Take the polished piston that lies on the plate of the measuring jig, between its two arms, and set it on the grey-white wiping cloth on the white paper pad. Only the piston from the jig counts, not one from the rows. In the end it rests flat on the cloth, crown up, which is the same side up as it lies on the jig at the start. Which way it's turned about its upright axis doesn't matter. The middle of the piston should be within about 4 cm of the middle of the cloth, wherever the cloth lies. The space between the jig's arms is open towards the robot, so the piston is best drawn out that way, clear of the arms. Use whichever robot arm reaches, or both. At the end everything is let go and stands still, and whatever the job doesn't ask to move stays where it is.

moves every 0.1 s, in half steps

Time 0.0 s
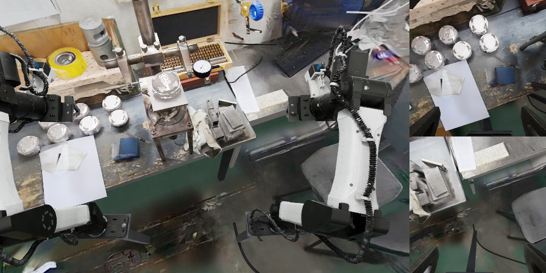C562 R574636343497589546600500505094 L398635338500588548600499502094

L528492492508498500500
L553482483516496501500
L561476479522494502500
L563460479530488505500
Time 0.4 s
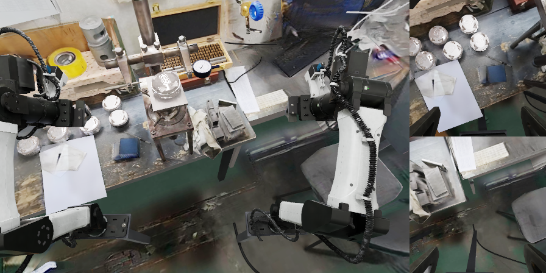C562 R574636343497589546600500505094 L406635336502587550600498498094

L559458484534482504500
L559464492532482503500
L557466498532476503500
L555462504535472502500
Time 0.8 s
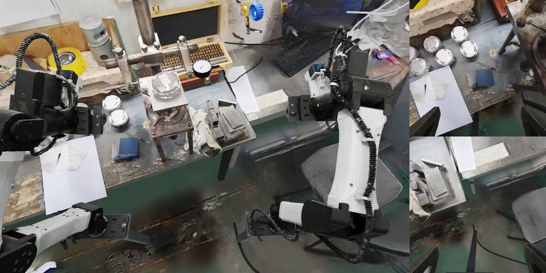C562 R574636343497589546600500505094 L422631331501579561600501497094

L552462507535472502500
L547462510537470501500
L548460514537468501500
L549464519535470500500
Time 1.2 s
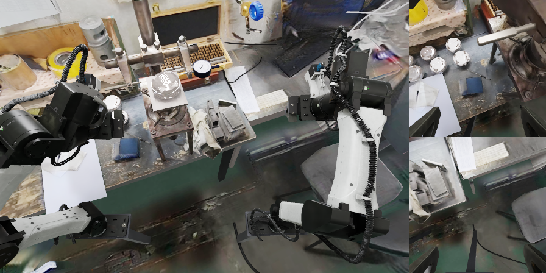C562 R574636343497589546600500505094 L435628330498571571600503500094

L553464524534470500500
L557456525534472498500
L554448522537474494500
L554448522535476496500
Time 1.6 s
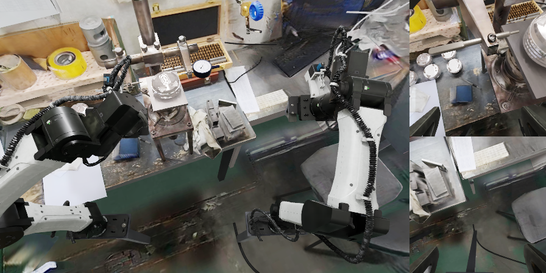C562 R574636343497589546600500505094 L449626332493563578600504506094

L554454522534478498500
L556456523532480499500
L556460523530482503500
L553460526530484503500
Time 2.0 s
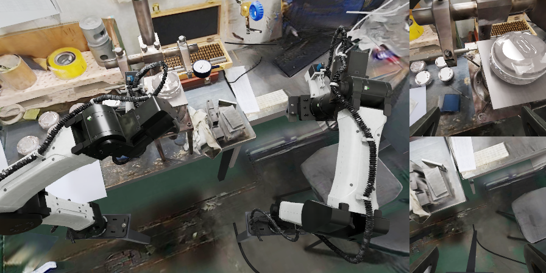C562 R574636343497589546600500505094 L462623336489554584599501512094

L547462524528484504500
L528466517524488505500
L523466515520488504500
L515468513520490504500
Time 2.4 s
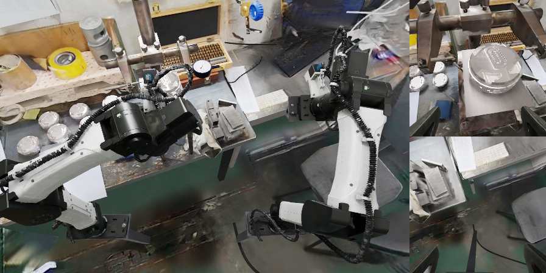C562 R574636343497589546600500505094 L470621339487547587599500515094

L515470513517492505500
L512478510515492507500
L512478510515494507500
L508478509513494506500
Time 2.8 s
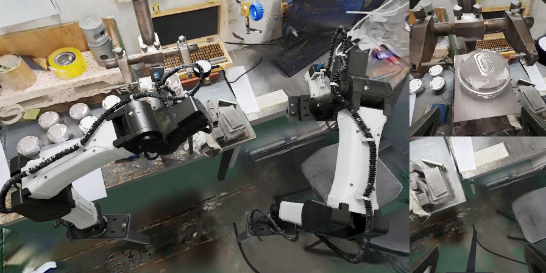C562 R574636343497589546600500505094 L474620340485544588599500517094

L507478506513494506500
L510476507513494504500
L510478507513494506500
L505482506510494507500
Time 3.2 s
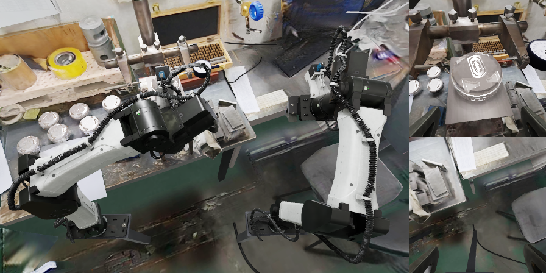C562 R574636343497589546600500505094 L477620341485542589598499517094

L497482503510494507500
L492484500508496507500
L488484498508496507500
L488484498508496507500
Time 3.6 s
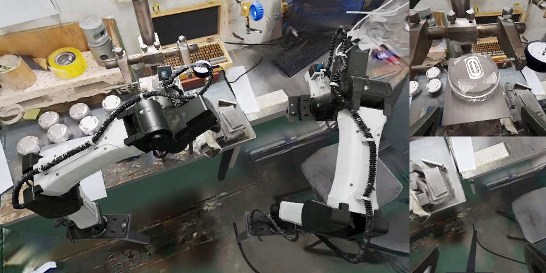C562 R574636343497589546600500505094 L477619342484541590598499518094

L488484498508496507500
L490486499507496506500
L492490500505498506500
L494494500
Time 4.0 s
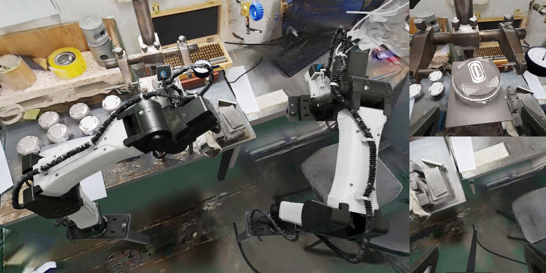C562 R574636343497589546600500505094 L476617342482538591598499519094

hold
hold
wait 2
L492514514498498501500
L485528531
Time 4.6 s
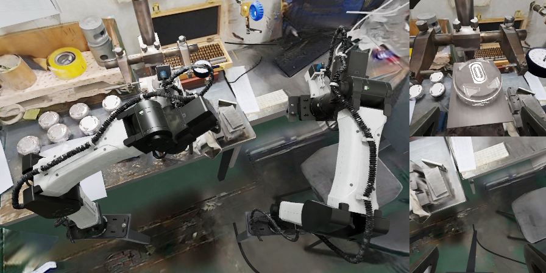C562 R574636343497589546600500505094 L476618342481538591598502520094

L484536547498496501500
L485530556500494494500
L497508545502498486500
L503502532503502484500
